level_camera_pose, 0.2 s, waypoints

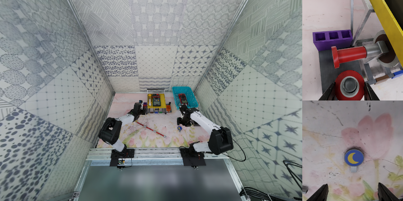R 299 793 338, 0 100 0, 99 0 -14, 69. L -82 791 519, 32 63 71, 95 -21 -24, 41. Camera 887, 0 77 63, 100 0 0
R575698334500600500599500486069 L480698380532563571595479476041

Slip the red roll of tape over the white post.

R575698334500600500599500486070 L481699379533563570594479475030
